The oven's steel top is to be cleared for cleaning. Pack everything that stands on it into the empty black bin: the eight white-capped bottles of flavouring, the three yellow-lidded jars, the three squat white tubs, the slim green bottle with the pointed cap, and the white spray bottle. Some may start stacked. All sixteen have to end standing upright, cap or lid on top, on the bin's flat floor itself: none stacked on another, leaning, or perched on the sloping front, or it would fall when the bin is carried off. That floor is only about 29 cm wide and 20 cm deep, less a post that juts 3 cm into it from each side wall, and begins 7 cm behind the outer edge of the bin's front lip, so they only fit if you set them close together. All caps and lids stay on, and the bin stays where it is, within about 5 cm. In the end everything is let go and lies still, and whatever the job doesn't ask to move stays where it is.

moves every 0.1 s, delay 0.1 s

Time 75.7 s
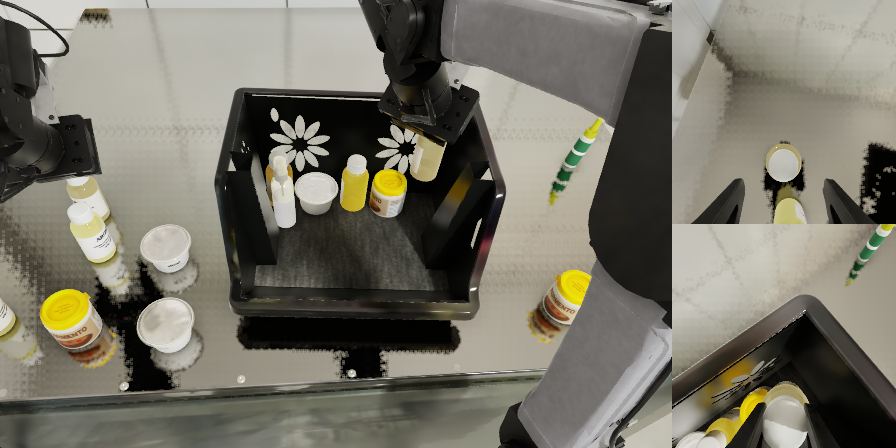C551 R543602380535580548581501441027 L421612366482578560596502527058

R507497501503503497490 L499498501
R507496500503503497490 L499498501
R507495500502503497490
R507494500502503497490
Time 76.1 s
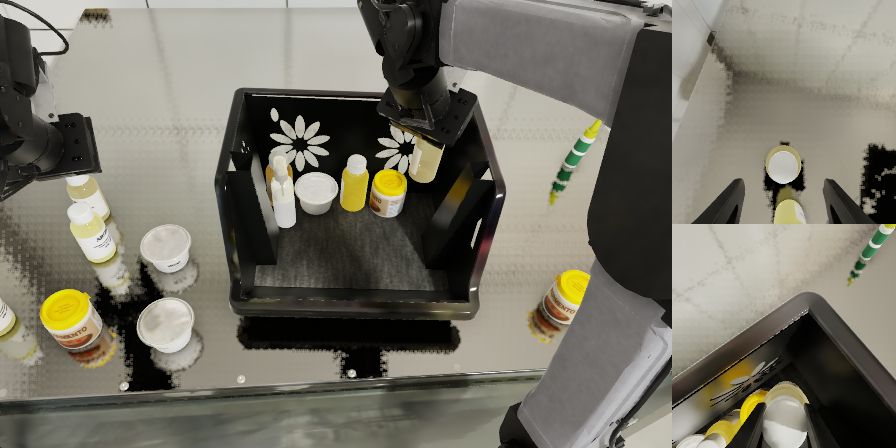C551 R543603380535580549581501441027 L421612366482578560596502527058

R506494500502503498490
R505495500502503498490
R503496500
R502497499
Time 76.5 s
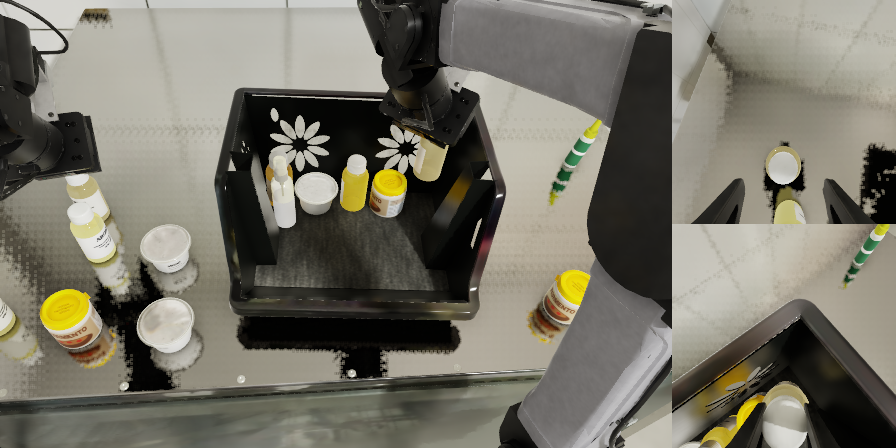C551 R544602380538578549579500439027 L421612366482578560596502527058

R500497499
R500498499
R499498499
R499498499
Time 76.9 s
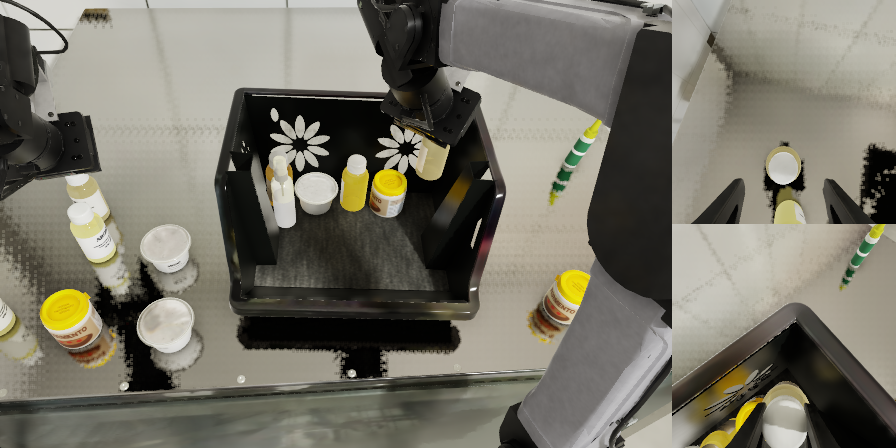C551 R545602380539578549579500438027 L421612366482578560596502527058

R499498499
hold
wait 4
R500498501
R500498501
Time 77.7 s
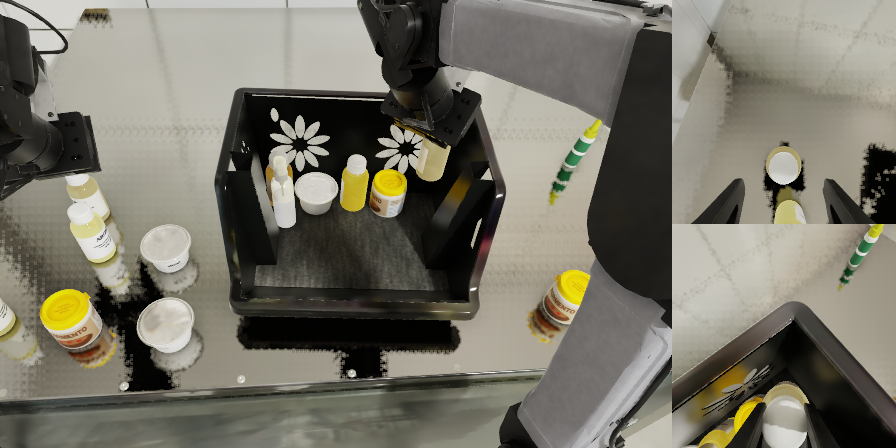C551 R545602380539578549579500438027 L421612366482578560596502527058

hold
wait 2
R499505501 L499508503
R499511501499499500490 L498516506
R499517502 L497522508
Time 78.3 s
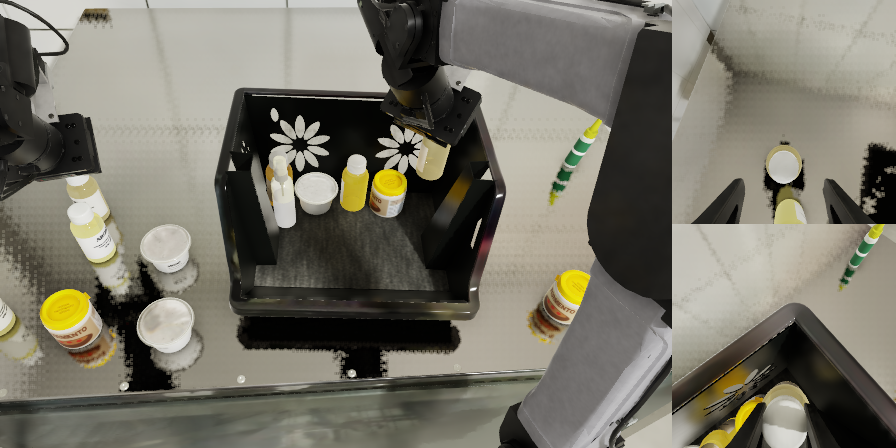C551 R545602380539578549579500438027 L421613366482579559596502527058

R498523502 L497521510
R498528503 L498518510504500501500
R498531503 L498517508504500501500
R498533504 L499513505504500500500
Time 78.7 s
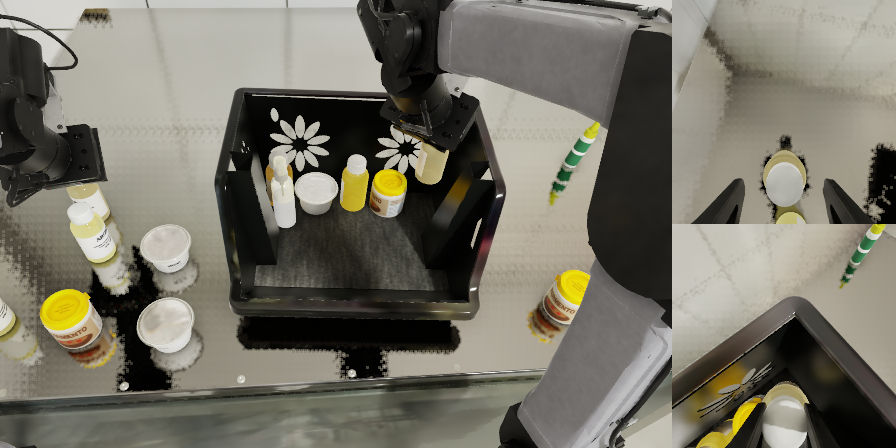C551 R545604380539578549579500438027 L420619368482579558596502527058

R498535504 L500508503503500500500
R498536504 L500504501503500500500
R498534504 L500504501
R498528504 L500504500
